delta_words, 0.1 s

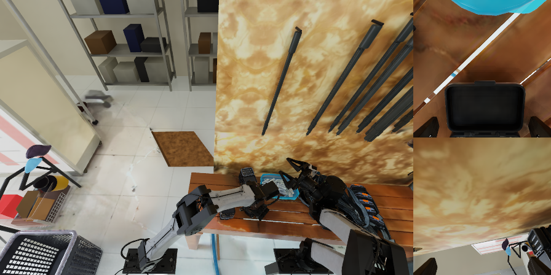R 347 649 404, -55 6 83, -12 98 -15, 87. L 212 831 291, 17 97 16, 67 1 -74, 87. Camera 854, -1 74 67, 100 2 0

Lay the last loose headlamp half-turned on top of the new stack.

R right 0 tipaway 0 open 1 L right 0 close 3
